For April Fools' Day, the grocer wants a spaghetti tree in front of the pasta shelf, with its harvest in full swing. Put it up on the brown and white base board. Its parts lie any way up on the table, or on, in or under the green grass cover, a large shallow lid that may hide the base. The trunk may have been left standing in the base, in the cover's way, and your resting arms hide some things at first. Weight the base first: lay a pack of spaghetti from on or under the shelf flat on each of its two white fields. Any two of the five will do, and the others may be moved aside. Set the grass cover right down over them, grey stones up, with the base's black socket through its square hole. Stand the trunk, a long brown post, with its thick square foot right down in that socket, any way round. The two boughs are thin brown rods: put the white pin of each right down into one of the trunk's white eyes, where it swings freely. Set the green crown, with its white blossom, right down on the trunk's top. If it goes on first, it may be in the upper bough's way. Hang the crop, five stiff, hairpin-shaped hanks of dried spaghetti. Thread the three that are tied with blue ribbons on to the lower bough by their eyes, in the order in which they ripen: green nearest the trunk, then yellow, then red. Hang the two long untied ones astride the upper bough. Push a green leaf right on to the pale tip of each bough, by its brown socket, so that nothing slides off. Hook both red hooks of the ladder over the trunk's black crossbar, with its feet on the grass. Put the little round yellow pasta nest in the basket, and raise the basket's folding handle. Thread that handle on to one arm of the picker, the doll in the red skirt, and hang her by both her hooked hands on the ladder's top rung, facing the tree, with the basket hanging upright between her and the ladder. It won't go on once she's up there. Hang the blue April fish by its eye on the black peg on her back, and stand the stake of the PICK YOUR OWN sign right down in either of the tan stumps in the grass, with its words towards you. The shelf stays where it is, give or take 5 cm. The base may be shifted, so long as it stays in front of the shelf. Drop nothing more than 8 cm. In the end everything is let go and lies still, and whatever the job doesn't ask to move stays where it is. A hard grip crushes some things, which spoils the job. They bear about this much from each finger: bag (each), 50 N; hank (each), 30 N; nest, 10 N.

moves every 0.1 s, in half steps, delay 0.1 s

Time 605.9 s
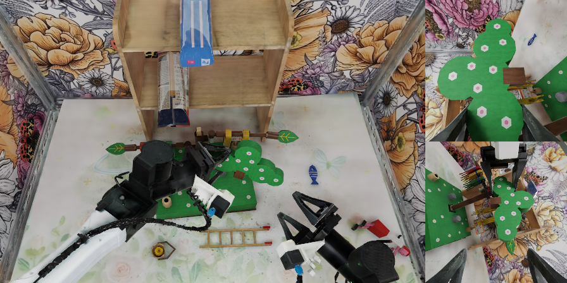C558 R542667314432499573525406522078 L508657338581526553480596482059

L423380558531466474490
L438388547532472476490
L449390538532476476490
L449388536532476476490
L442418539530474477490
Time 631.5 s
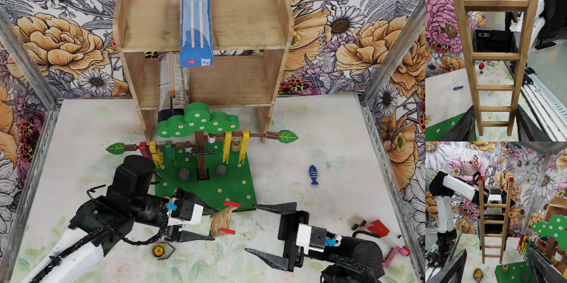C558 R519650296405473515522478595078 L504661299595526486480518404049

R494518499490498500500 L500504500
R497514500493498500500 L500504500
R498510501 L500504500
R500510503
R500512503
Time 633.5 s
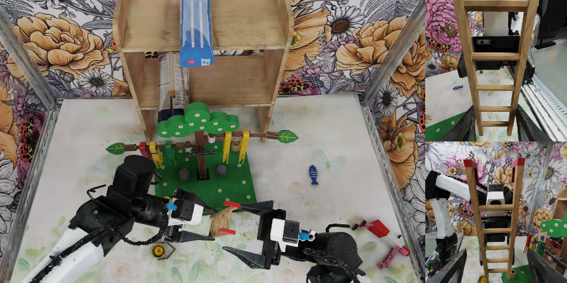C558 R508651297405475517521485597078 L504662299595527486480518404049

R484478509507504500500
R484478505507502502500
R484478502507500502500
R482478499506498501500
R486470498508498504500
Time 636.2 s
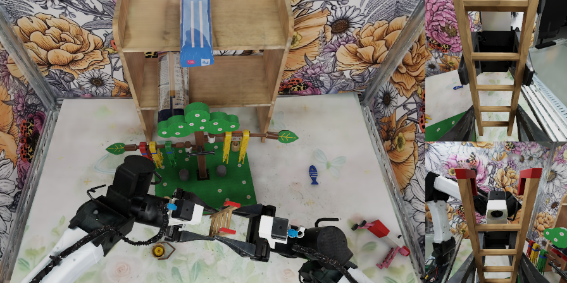C558 R503648297405474515520483596049 L504662299595527486481518404049

hold
hold
L500500500500500500520
L500500500500500500520
L500500500500500500513
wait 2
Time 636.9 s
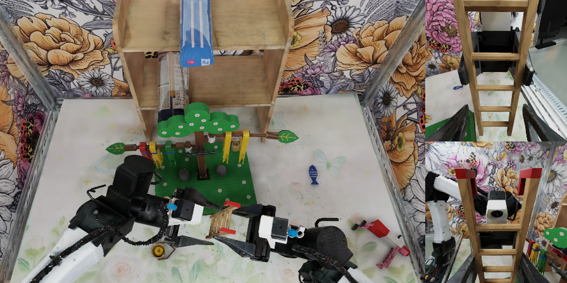C558 R503648297405474515520483596049 L504662299595527486481518404068

hold
L479502488497504500500
L460504477494510502500
L459504476494510502500
L459488478497510500500
L462472486501508494500
L467466492504506492500
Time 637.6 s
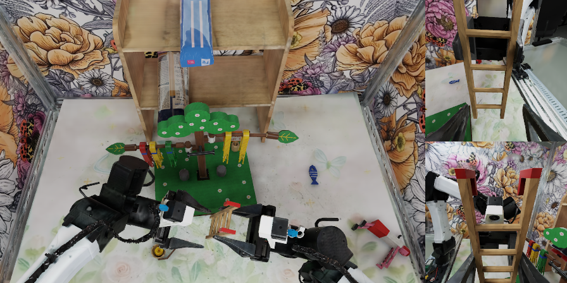C558 R503648297405474515520483596049 L498665299594530484479514403068

L471470494502504493500
L476474491501506494500
L480472493500504493500
L485478494500506493500
L489480496498504494500
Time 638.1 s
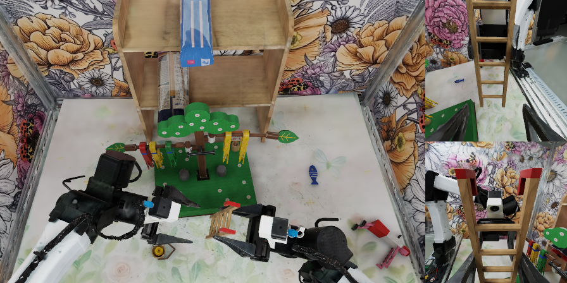C558 R503648297405474515520483596049 L493662300595529486480517403068

L490478500500502493500
L490474503501500494500
L491476504501500494500
L493476500501502494500
L496482498500504493500
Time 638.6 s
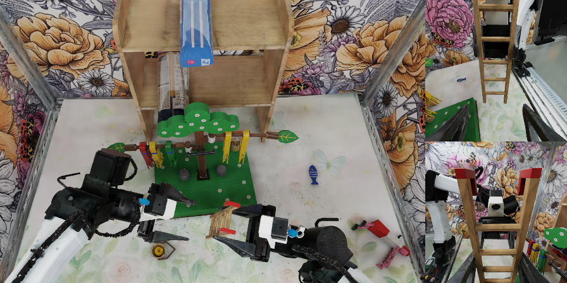C558 R503648297405474515520483596049 L491661301595529488482518403068

L498484494498504494500
L498482494498504494500
L500482493498504494500
L500482493498504494500
L499484496498504494500
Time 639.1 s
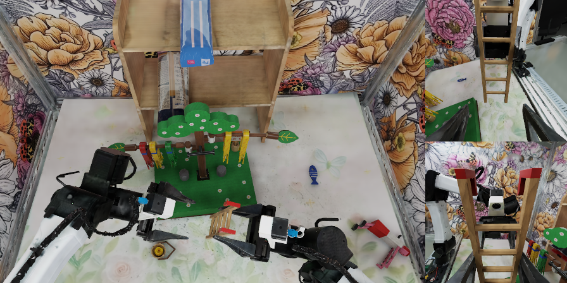C558 R503648297405474515520483596049 L491660302595529487482518403068

L499490496
L499494498
hold
hold
hold
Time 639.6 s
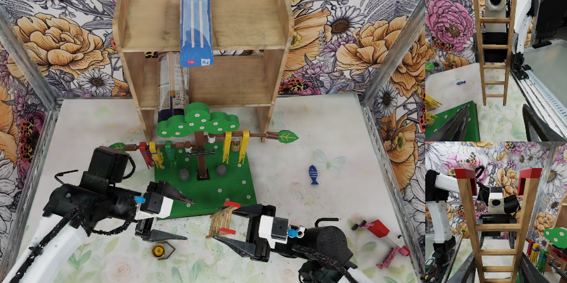C558 R503648297405474515520483596049 L491658301595526485480518404068

hold
R502510516496512498500 L494500509495490506500
R504518535492526496500 L486502518488482514500
R504528549488538494500 L481502524483476520500
R505534556484544492500 L477504530481470524500
R508538557484548492500 L469498538479462528500
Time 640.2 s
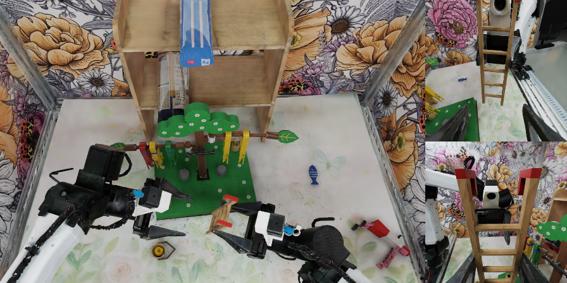C558 R503650302406476526530486594050 L489657303595529490485513402068

R509542558481552492500 L462492549478456531500
R509544556481554492500 L455482556482452533500
R509548556478554491500 L452480559481450534500
R510552557477554490500 L450490560476448535500
R510552560477554490500 L448494561475448534500
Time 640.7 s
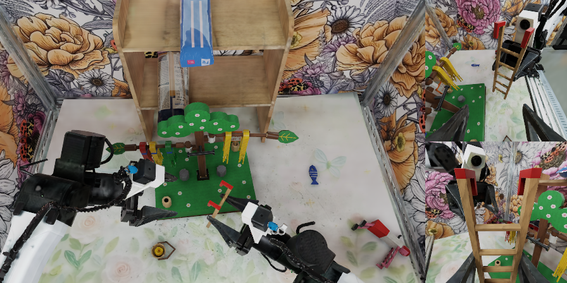C558 R502657310416486552554494584049 L483649312591541509508505400068

R510546557478554491500 L446494558475448534500
R509538556481554494500 L445492556476448535500
R508534551479554496500 L446486555480450533500
R510536550479554496500 L449484556481452532500
R512536549479554496500 L452486553485456526500
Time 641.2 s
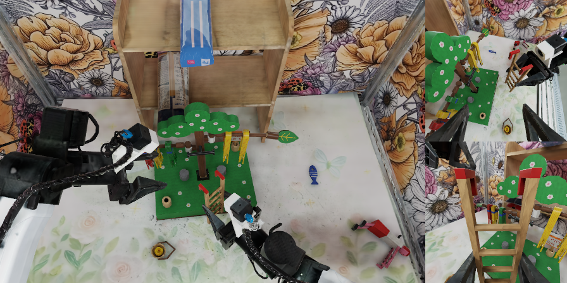C558 R501668319435502576576498565049 L476642322579556526533498406068

R513540548479554496500 L456488548488460524500
R514544545478554494500 L466490541494468519500
R511546542480554493500 L474484539501476514500
R513548540480552493500 L482492529501482512500
R513550538480552490500 L484500522500486510500
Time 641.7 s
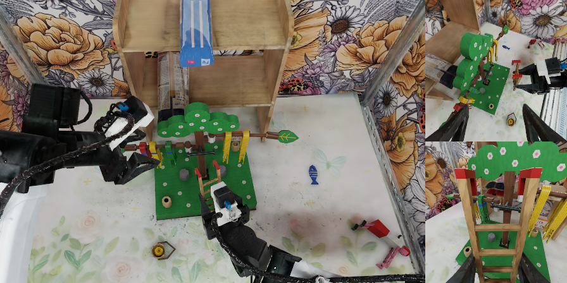C558 R500676327461516591592498540049 L471635330569562536547499412068

R506540538482548493500 L486510515499488508500
R493528538486542498500 L487510512500490507500
R484518539492532503500 L490508513500490507500
R483512540495522506500 L490508513500490507500
R488510534498516507500 L491506512502492506500
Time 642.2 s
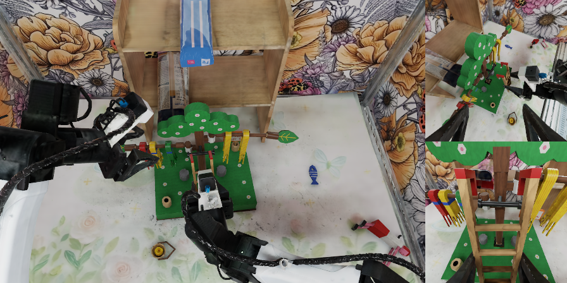C558 R496682335483525595598498518049 L471635331567564538549499413068

R496510531499510506500 L494504509502496503500
R506514531501508504500 L498502507
R508516531501506502500 L501500504
R503512528 L502498503
R498508521
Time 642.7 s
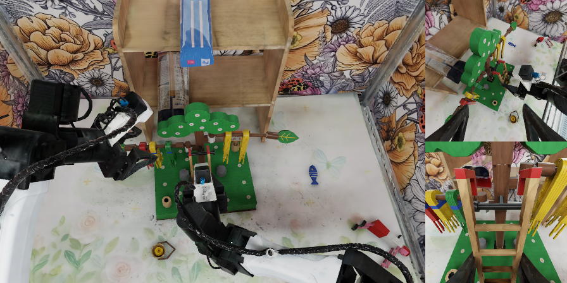C558 R495685341487526596599498513050 L469637332564566539552500414068

R497506520502502503500
R499506518
R500508520500502503500 L500496497
R499504516 L500498497
R497502512 L500498497
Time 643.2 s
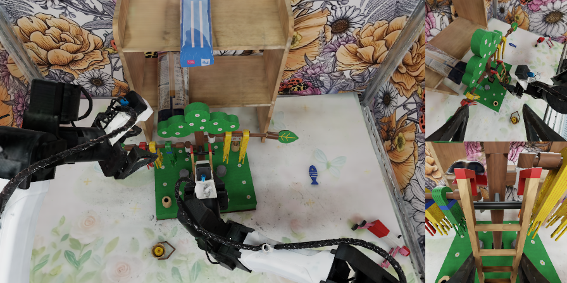C558 R496687343490526596599498511050 L470637333564565540552501415068

R495500506 L500498497
R495500506 L500498497
R496500505 L500498497
R496502505 L500498497
R496502505 L500498497
R497500502 L500498497
R497498502 L500498497
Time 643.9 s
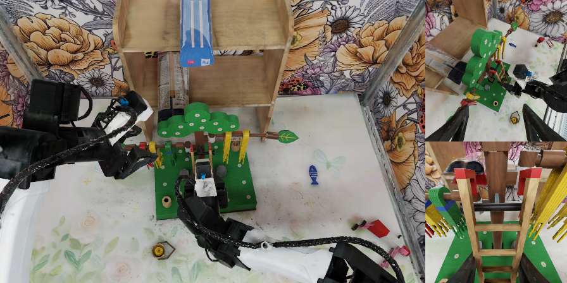C558 R496688344490527596599498511050 L470637333564565540552501415068

R498496501 L500498497
R500496500 L500498497
L500498497
hold
hold
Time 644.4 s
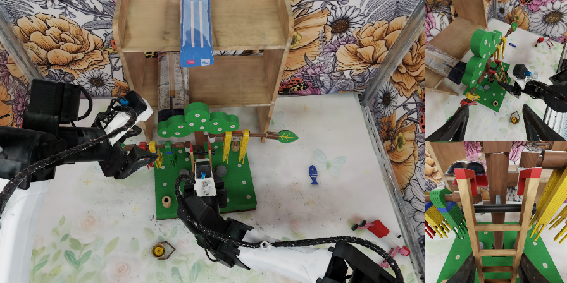C558 R496687345489526596599499512050 L470636333565565540552501414068

R500502507500502500500
R498504514500504500500
R498504514
R499506508
R502508499
R501512494499500496500
R502514493
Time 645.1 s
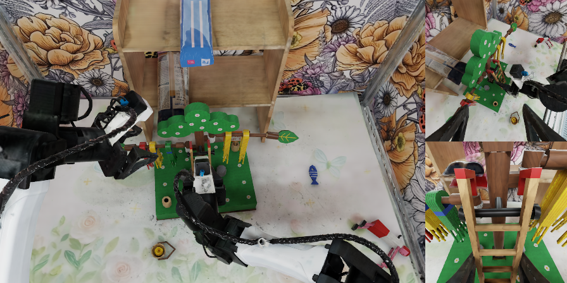C558 R495687346490526596599499511050 L470636332565565540552501414068

R504518492
R503518490
R504520489
R506526488499500496500
R509532488
R509538488500500493500
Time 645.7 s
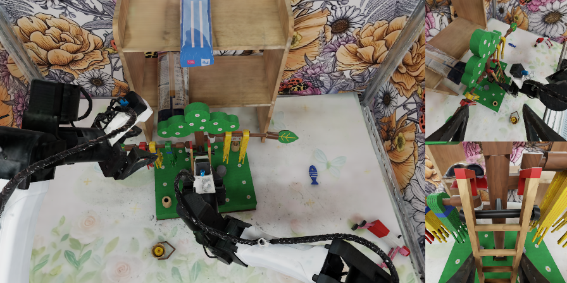C558 R495687346490525596599500511050 L470636332565565540552501414068

R506538488498500491500
R506538488497500490500
R508534487496500491500
R509528488497500492500
R506526488497500492500
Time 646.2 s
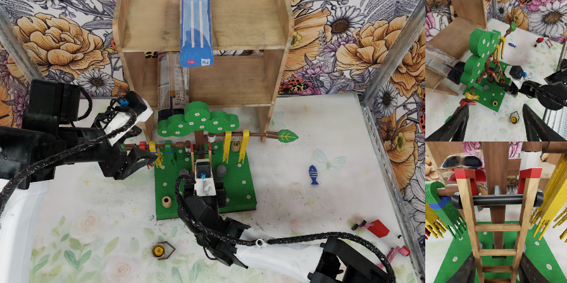C558 R495691346490526596599500511050 L470636332565565540552501414068

R506524488497500492500
R506522488497500492500
R506522488497500492500
R506522488497500492500
R506520491498500494500
R506514495
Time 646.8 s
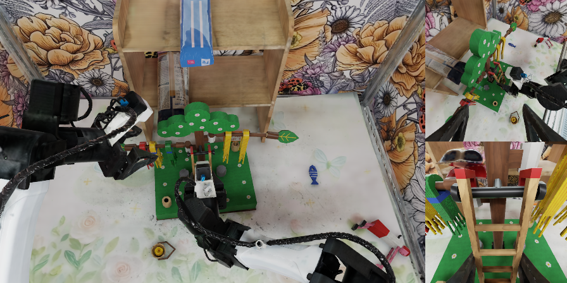C558 R496692345490527596599498511050 L470636332565565540552501414068

R504506499
hold
hold
hold
R503502500500502497522
R502502499500502497522
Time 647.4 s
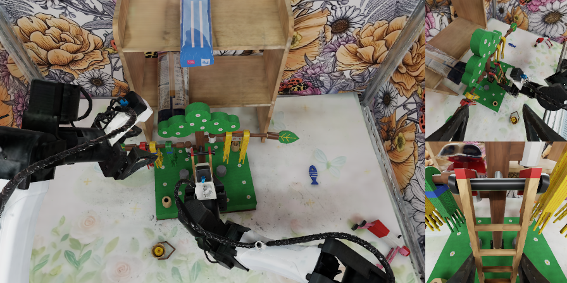C558 R496693345490527596599497511053 L470636332565565540552501414068

R500500500500500497514
hold
hold
hold
hold
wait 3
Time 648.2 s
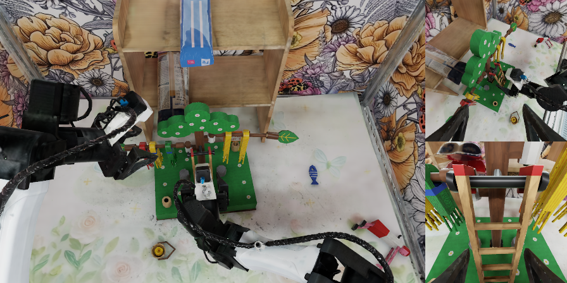C558 R496694345491527596599496511070 L470636332565565540552501414068

R512498479499506498500
R523498458498510497500
R518504431491500494500 L494528495498502517500
R513502418485492494500 L484556489498502534500
R522494436484488495495 L486582481494504545500
R530496457482490493495 L488602474489506548500
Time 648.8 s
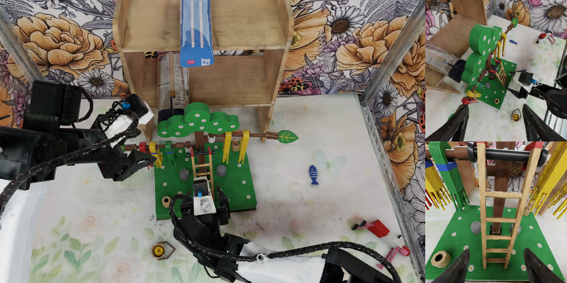C558 R497696335490532594599490514070 L469639331561569539550504414068

R532504476484492495490 L489588478490506540500
R533510480482492493490 L487590482490504540500
R534512479480490493493 L490592483491506542500
R531508482482492496500 L494576485492504536500
R538504484482490496500 L492578486493504538500
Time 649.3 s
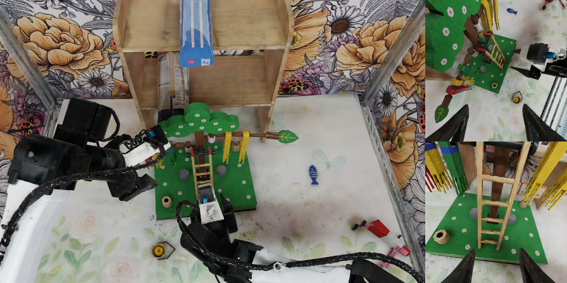C558 R501697329487541590597485520056 L469655325546583530543508410068

R545504486479490496500 L491582484494504539500
R544506489481492494500 L491580484492504536500
R546504488481490494500 L491582484493504538500
R547508482480488493500 L491584484493504538500
R545510484480488493500 L492578483494502535500
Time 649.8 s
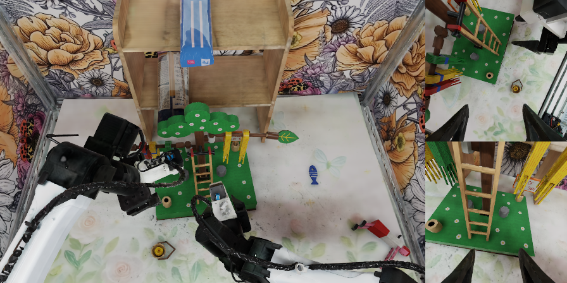C558 R509697328486549586595484525056 L470668321531592522536510407068

R557508482476486491500 L492576483492502536500
R569510478469482488500 L491576484495502536500
R578512474468482487500 L490580483492502536500
R583512470465478486500 L490588480489502538500
R582516466462476483500 L490590480490502540500
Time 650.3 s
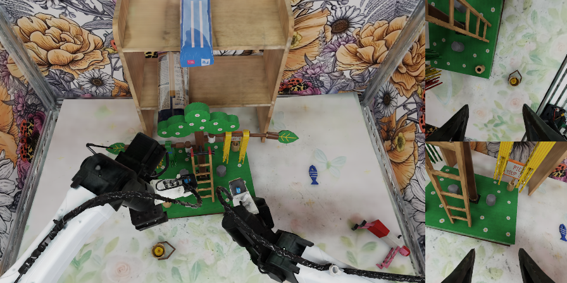C558 R522696327485561578593482532056 L471680315516597516528511405068

R576520465462476483500 L491590482490502540500
R577520462462474483500 L490598477487502542500
R577518462462472486500 L489598476487504542500
R572510466464474489500 L488592474487504540500
R570504467466474491500 L487588472487504540500
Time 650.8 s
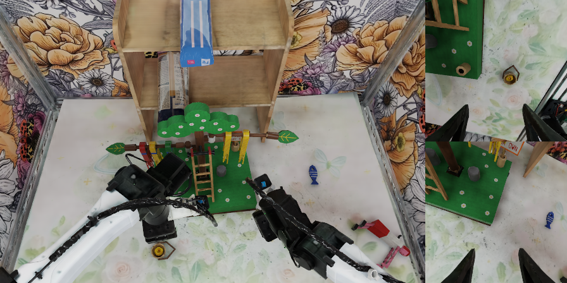C558 R540699324487576563588480543056 L472694310499600508520508402068

R568498467467472490500 L485584474487504540500
R564492472471474492500 L484578472489504538500
R566490471471474492500 L480572473489504536500
R567492472471476492500 L476562475491502534500
R565492474472476493500 L476554478491502532500
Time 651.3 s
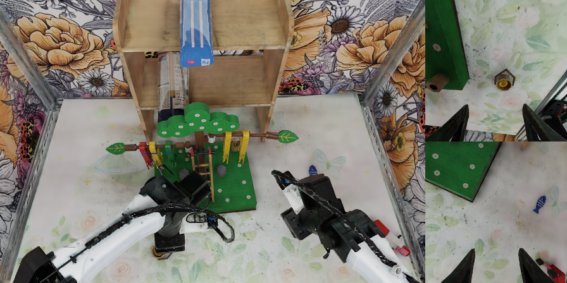C558 R558699322491587548583480552056 L474706306486599503514505401068

R568496477470478493500 L476550475490502530500
R570500477468478491500 L474546472489504528500
R567498480468478491500 L471542472489504528500
R567500480470478490500 L470534477489502526500
R569502478470480490500 L471528482492500523500
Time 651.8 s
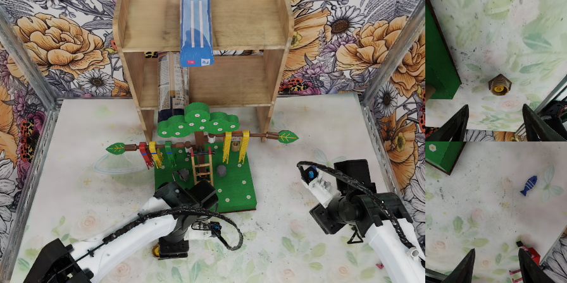C558 R575698322497594533578481559056 L475712304480598500511502401068

R573504480470482490500 L471522484494500522500
R548502481477484492500 L471520484494500522500
R551508482477484492500 L471520484494500522500
R558512481476486491500 L471520484494500522500
R576516485472488489500 L472516483494500519500
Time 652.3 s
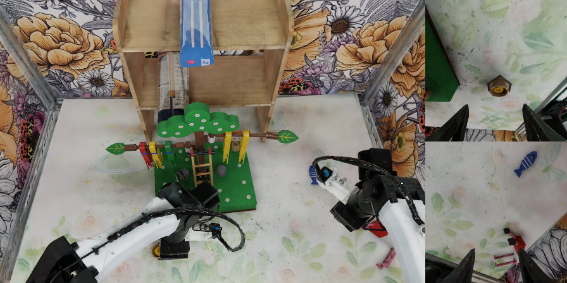C558 R589700322503598520573484567056 L474713304477597499511501401068

R582524483469490488500 L478508487495500514500
R580528480467488490500 L484500492498500507500
R573530478468490491500 L492498496
R566528481472490493500 L496500498
R554522482476492495500
